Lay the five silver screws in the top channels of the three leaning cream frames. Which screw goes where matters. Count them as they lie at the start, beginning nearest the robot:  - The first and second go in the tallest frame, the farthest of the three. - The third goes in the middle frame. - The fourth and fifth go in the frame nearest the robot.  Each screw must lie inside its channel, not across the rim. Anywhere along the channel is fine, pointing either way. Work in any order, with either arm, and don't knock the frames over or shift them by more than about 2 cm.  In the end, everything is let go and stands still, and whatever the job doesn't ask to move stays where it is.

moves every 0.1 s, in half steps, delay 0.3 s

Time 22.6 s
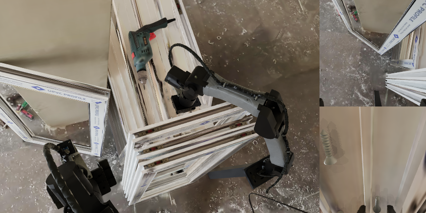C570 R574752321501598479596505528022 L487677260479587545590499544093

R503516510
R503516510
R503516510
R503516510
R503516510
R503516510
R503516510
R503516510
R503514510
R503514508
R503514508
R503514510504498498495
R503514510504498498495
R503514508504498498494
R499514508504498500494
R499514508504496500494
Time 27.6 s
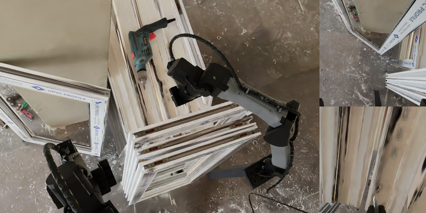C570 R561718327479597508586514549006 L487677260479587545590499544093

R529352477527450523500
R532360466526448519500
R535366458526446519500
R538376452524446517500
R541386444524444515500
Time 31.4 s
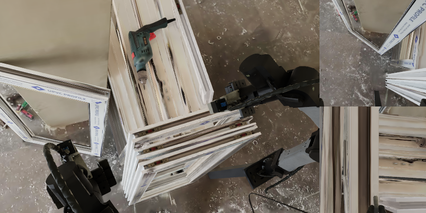C570 R581679306457590498466486593006 L487677260479587545590499544093

R502486496
R502488498
R502488498
R500488498
R500490498
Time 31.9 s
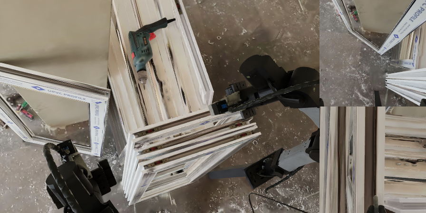C570 R582679305458591497465487593006 L487677260479587545590499544093

R500490498
R500490498
R500490498
R500490498
R500490498
R500490498
R500490498
R500494498
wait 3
R502508498500498498500
R500516498500498496500
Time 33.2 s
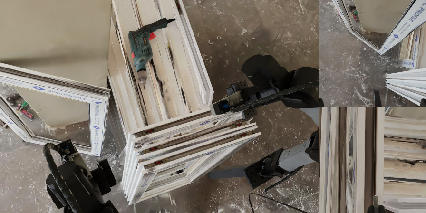C570 R581678304457590497465486593006 L487677260479587545590499544093

R500522496503498492500
R500520498503498494500
R502518502505498495500
R501520508505500493500
R501520508507500493500
R501524508507500493500
R501522510505500493500
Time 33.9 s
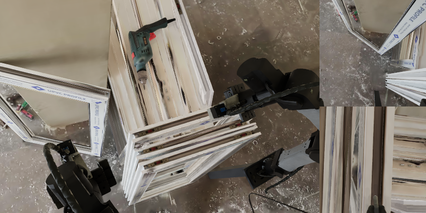C570 R581681303460592495463488592006 L487677260479587545590499544093

R501516512507500495500
R501508512506500497500
R501508512506502497500
R499508510504502497500
R499508510
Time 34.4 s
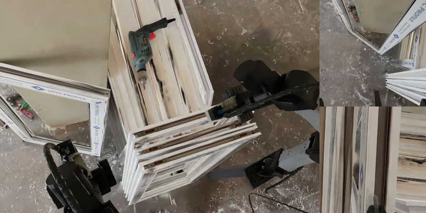C570 R582682302462592495462489592006 L487677260479587545590499544093

R499508510
R499508510
R499508510
R499508510
R499508510
R499508508
R497506506
R498506504
R498506504
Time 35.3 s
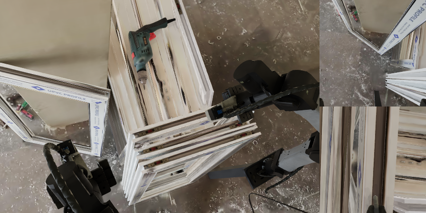C570 R582683303463593497462488592006 L487677260479587545590499544093

R498506504
R498506504
R498506504
R498506504
R498506504
R498504502
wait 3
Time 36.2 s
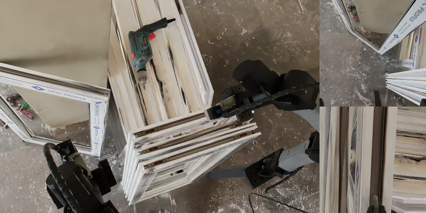C570 R581683304463593498462487592006 L487677260479587545590499544093

hold
R502500500500500500514
R502500500500500500510
R502500500500500500505
hold
hold
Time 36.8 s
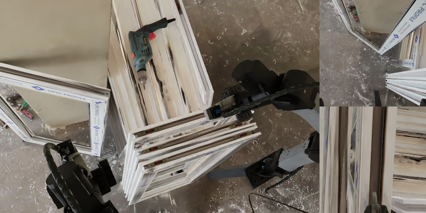C570 R581683304463593498462487592017 L487677260479587545590499544093

hold
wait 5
R500474500501510510505
R500450500500520518505
R496432503499532524500
R493414507496542530500
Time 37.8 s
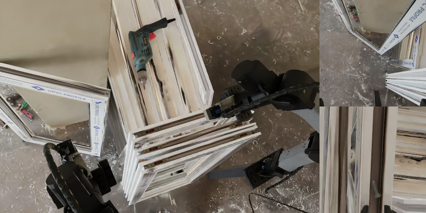C570 R581683304463593498463488592019 L487677260479587545590499544093

R486418518494550532500
R479430526492552531500
R471456537489554527500
R462470546487556523500
R453486555485558520500
